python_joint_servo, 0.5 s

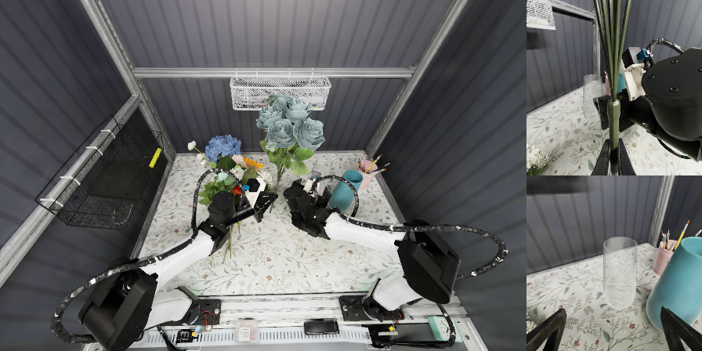R joints 45 94 55 6 68 31, 382 -141 193, 88 -42 -22, -43 -90 -1, 94. L joints -31 78 36 39 31 -3, 299 17 247, 46 -89 -3, -89 -46 8, 7. Camera -51 59 790, 63 -1 -78, -2 -100 0
right.servo_j([0.783, 1.648, 0.965, 0.108, 1.180, 0.537])
right.gripper.move(0.094)
left.servo_j([-0.542, 1.358, 0.635, 0.682, 0.550, -0.060])
left.gripper.move(0.007)

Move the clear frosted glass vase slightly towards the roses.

right.servo_j([0.790, 1.665, 0.998, 0.014, 1.222, 0.597])
left.servo_j([-0.535, 1.415, 0.666, 0.924, 0.629, -0.122])
left.gripper.move(0.000)
